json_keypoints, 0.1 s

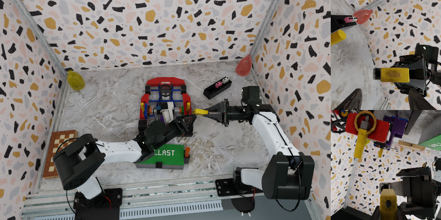R 256 -173 215, 26 92 -29, -94 18 -29, 18. L 242 -109 206, 53 -84 -6, -32 -27 91, 57. Camera -157 17 910, 54 -3 -84, -8 -100 -2
{"right": {"points": [224.8, -283.3, 249.2, 274.2, -176.1, 220.4, 238.7, -169.3, 209.4]}, "left": {"points": [178.1, -7.4, 214.0, 229.7, -119.1, 241.4, 254.3, -98.1, 171.1]}}

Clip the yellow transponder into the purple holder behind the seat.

{"right": {"points": [224.8, -283.3, 249.2, 267.5, -174.8, 218.3, 245.4, -170.6, 211.5]}, "left": {"points": [184.3, -20.9, 223.5, 236.9, -131.8, 250.1, 260.8, -111.9, 183.1]}}
